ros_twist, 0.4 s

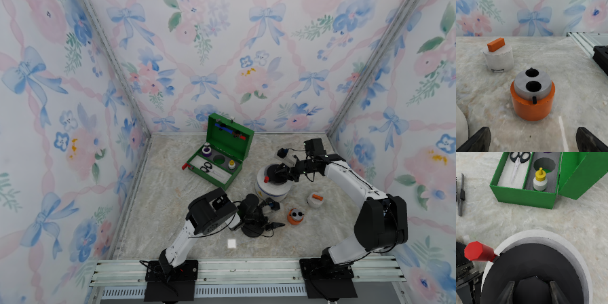R 363 -148 173, 27 67 -69, 91 -40 -3, 32. L 205 -154 50, 0 -97 -24, -100 0 0, 83. Camera -94 95 902, 61 -2 -79, -1 -100 1

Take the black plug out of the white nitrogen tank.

right_twist: {linear: {x: 0.080, y: -0.056, z: 0.144}, angular: {x: 0.01, y: -0.06, z: -0.20}}
right_gripper: {position: 0.021}
left_twist: {linear: {x: 0.000, y: 0.000, z: 0.000}, angular: {x: 0.00, y: 0.00, z: 0.00}}
left_gripper: {position: 0.083}
